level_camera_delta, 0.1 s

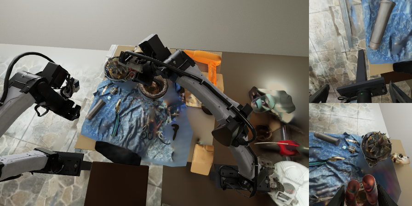R -74 655 368, -60 76 25, 26 -11 96, 46. L -353 720 235, -1 100 0, 91 1 -41, 91. Camera 858, 0 94 35, 100 0 0

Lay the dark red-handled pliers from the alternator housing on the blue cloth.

R500470461516488492455 L500500500500500500501
